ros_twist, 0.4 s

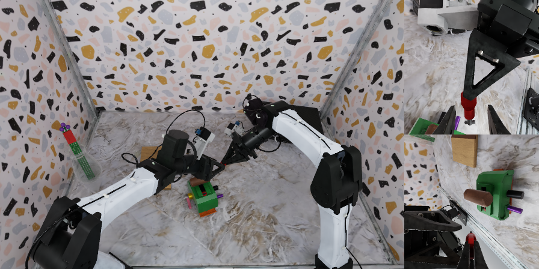R 328 -20 197, -25 72 -64, 6 -65 -75, 5. L 305 11 201, 35 -83 -43, -72 -54 44, 39. Camera -136 88 848, 66 -4 -75, -2 -100 3

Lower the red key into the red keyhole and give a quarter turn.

right_twist: {linear: {x: -0.064, y: 0.087, z: -0.028}, angular: {x: -0.40, y: -0.88, z: 0.69}}
right_gripper: {position: 0.000}
left_twist: {linear: {x: -0.062, y: 0.178, z: -0.007}, angular: {x: 0.09, y: -0.28, z: -0.17}}
left_gripper: {position: 0.040}
